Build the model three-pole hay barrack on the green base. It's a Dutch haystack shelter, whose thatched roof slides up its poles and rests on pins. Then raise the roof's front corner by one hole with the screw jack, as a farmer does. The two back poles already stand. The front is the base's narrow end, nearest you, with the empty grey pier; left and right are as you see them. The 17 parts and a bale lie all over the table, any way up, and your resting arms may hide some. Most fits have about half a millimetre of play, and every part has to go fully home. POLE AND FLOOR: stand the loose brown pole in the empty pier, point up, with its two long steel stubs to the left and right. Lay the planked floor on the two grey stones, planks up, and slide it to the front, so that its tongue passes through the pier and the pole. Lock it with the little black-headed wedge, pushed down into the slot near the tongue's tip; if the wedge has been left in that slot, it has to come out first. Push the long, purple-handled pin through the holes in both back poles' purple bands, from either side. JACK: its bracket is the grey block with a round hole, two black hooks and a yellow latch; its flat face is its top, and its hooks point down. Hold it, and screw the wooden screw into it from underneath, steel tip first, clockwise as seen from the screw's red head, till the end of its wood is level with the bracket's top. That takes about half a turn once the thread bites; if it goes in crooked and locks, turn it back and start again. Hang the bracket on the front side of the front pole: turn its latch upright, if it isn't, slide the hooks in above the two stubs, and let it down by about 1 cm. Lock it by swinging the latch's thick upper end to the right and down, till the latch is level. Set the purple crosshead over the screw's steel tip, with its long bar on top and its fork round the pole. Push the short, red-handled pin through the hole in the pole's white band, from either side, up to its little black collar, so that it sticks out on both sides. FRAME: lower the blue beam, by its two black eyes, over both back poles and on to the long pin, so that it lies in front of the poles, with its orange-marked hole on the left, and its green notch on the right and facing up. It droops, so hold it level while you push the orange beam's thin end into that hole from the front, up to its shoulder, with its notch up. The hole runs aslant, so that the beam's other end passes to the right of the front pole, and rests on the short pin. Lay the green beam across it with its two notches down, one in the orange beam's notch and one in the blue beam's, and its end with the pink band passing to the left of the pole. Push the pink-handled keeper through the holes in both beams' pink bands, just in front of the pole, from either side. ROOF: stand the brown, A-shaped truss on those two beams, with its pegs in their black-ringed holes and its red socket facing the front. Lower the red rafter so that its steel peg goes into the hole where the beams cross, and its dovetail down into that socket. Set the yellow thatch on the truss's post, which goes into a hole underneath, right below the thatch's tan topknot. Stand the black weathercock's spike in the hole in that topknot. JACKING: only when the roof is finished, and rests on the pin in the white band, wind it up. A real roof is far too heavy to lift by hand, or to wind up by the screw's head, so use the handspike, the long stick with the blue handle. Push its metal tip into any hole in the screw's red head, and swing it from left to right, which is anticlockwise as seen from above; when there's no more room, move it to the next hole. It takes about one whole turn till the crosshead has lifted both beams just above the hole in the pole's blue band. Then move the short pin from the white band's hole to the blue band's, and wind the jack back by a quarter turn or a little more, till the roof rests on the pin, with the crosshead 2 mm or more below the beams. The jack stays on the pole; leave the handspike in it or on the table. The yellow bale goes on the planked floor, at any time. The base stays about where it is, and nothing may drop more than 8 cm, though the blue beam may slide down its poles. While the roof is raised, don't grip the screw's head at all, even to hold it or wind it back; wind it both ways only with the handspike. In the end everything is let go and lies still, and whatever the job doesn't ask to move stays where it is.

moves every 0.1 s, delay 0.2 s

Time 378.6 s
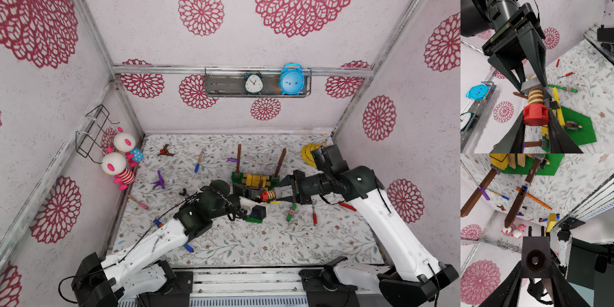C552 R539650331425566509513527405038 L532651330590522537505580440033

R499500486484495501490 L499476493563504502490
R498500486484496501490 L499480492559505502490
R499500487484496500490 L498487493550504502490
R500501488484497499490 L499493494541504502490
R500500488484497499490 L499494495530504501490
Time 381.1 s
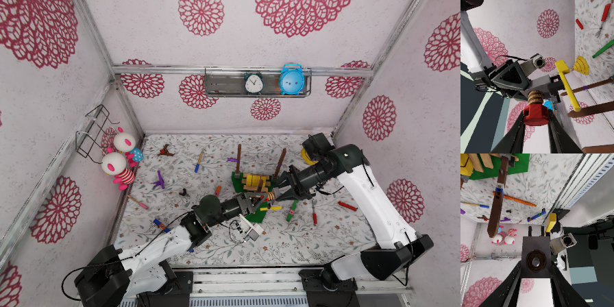C552 R538650330427567486516497401038 L532650328593494537489590541032

hold
L500501501500500500516
L500501500500500500516
L500501500500500500515
R504502502 L500501500
R505503503 L500514502479499500500
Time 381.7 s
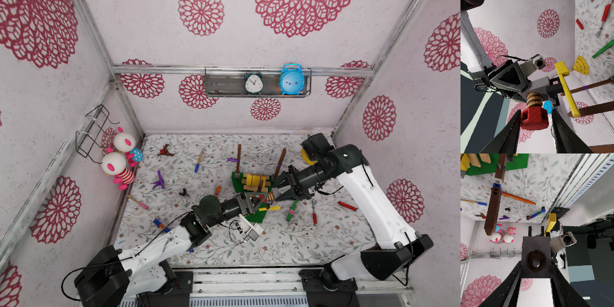C552 R537650329426566485518497402038 L532650328593494537489591541047

R505503503 L499527503457497499500
R504503502 L500526499445498497500
R503502501 L501520496441498496500
R503501501 L501518496440498497500
R502501500 L500517497439497497500
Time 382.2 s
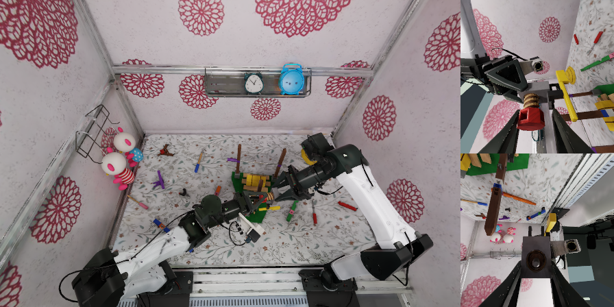C552 R537650329427567485518498402038 L532652327593502537494599510048

L499515496439497497500
L499513494439497497500
L500509495443498497500
L499507497447498497500
L499506500456498498500
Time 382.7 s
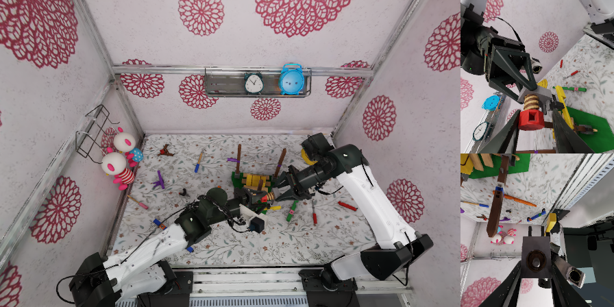C552 R537651330428568486517498402038 L533652326593517533504584445048

L501504502464498498500
L502502501474499498500
L502500501481500498500
L501497502488500499500
L501494504493500499500
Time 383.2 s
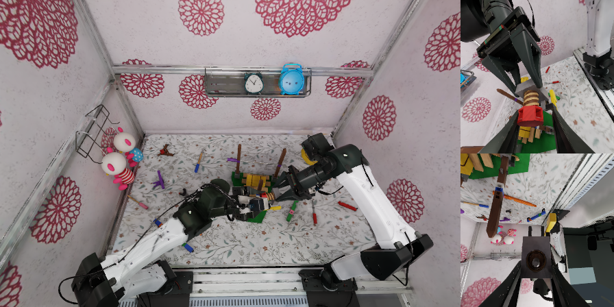C552 R537651330428568486517497402038 L532653327593527526510550414048

L502494504496500499500
L502495504
L502496503
L502495503
L502495503
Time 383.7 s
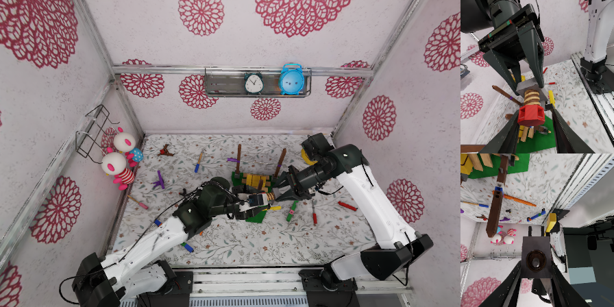C552 R537651330428568485517497402038 L532653327593528525512542410048

L502495503
L502496503
L501498502
hold
hold
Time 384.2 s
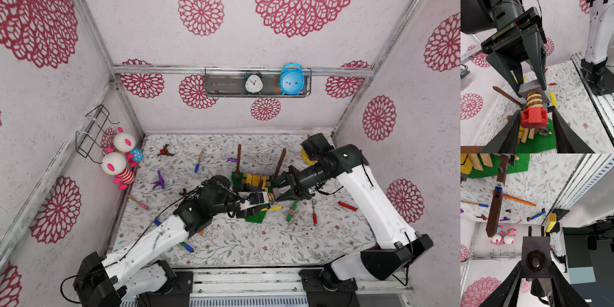C552 R537650330428567485517497402038 L532652328593527525512542410048

L500500500501500501460
L500499500501500501460
L500499500501500500468
L500500500501500500468
L500500500501500500468
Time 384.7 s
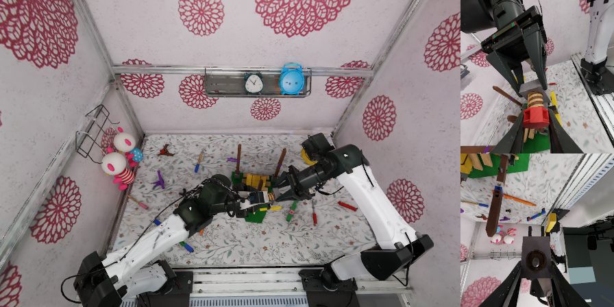C552 R537650329428567486517497402038 L532652328593528524511541410033

hold
hold
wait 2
L500494507519499505490
L500488514539498510490
L501484513551498512490
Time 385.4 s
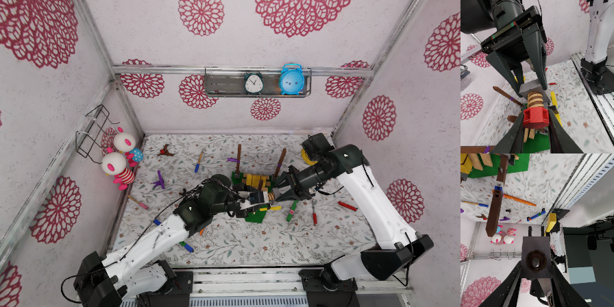C552 R537650329428567486517498402038 L532652328593528525511543410033

L501480510557498510490
R500501497 L501478506559498508490
R500501497 L500477503560499506490
R499500497 L499481500556499505490
R499500497 L499485498551500504490
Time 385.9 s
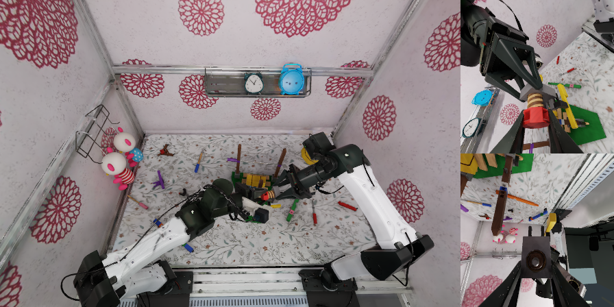C552 R538650331427567488516499401038 L533651330590525537498585447033

R499500498 L499489497541500503490
L498493497533501502490
L498494497524500501490
L498496497519500500490
L498499498512500500490
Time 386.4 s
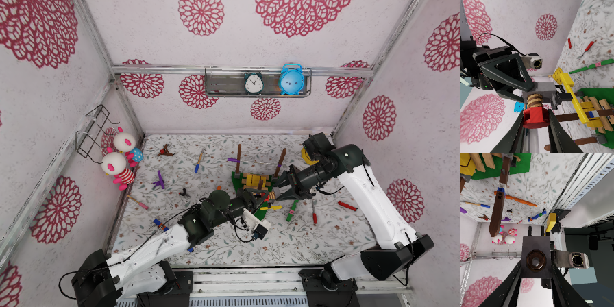C552 R538650330428568487516498401038 L534650329589512543489599496033

L498502498507500500490
L499502498504499500490
L499502498
L499502498
L499502498
